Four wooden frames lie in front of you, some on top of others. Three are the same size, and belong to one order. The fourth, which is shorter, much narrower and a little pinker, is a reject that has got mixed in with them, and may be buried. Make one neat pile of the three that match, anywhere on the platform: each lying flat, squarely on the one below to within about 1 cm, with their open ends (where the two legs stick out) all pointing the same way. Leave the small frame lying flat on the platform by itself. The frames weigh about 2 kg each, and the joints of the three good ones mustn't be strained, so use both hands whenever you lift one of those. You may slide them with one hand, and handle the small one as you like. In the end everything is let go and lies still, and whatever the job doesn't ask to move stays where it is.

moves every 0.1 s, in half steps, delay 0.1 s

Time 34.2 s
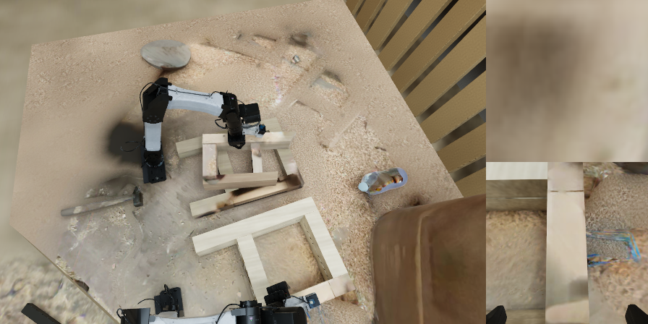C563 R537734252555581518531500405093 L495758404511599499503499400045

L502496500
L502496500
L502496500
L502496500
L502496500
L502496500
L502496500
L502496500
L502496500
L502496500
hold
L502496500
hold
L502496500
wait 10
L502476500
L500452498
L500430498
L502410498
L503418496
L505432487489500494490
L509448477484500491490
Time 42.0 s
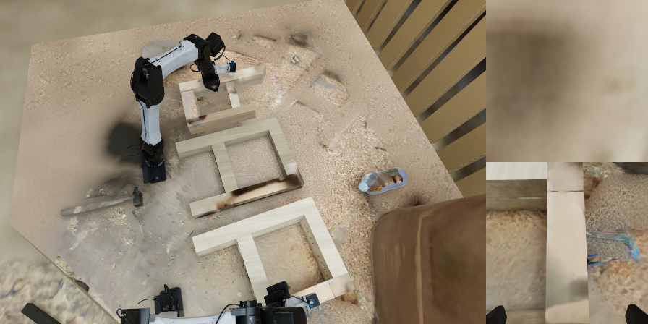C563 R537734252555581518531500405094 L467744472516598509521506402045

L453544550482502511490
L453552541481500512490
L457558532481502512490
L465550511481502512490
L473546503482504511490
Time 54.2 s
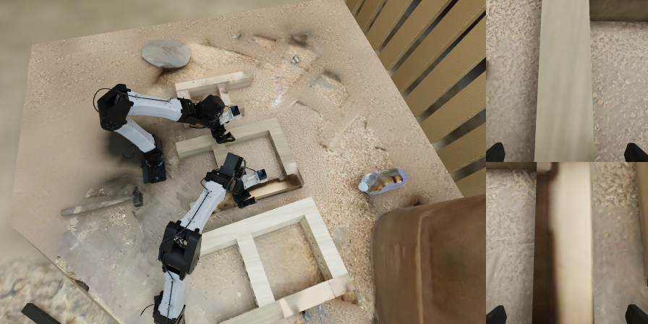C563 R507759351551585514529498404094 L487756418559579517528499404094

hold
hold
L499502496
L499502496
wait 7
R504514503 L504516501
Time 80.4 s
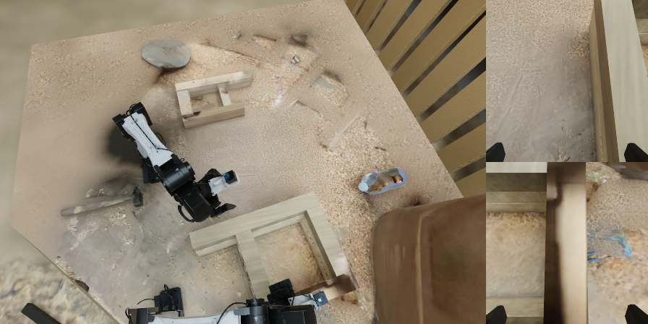C563 R537723253550585518533501405093 L488720334566571523531501405094

done
